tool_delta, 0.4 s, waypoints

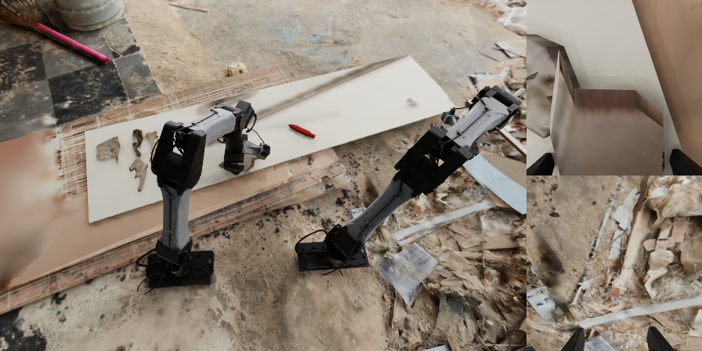R 535 752 451, -1 100 -1, 99 0 -12, 50. L -103 876 523, -1 100 -1, -8 -1 -100, 93. Camera 891, -1 88 47, 100 1 0

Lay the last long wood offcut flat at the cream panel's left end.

R500500500500500500501 L500500500500500500485
